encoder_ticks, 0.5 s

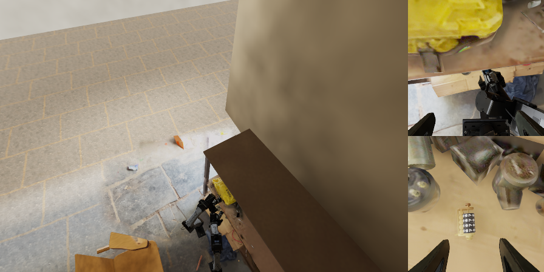R joints 70 127 74 -8 29 35, 241 206 33, 61 23 -76, 43 -90 7, 58. L joints 22 62 91 -91 11 20, 190 263 367, 49 -1 -87, -1 -100 0, 92. Camera -125 -211 2218, 24 55 -80, 92 -40 0
2845,3492,2895,1953,2383,2447,58,2299,2754,3086,1008,2173,2271,92

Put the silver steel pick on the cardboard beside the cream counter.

2871,3419,2872,1937,2405,2473,59,2299,2754,3086,1008,2173,2271,92
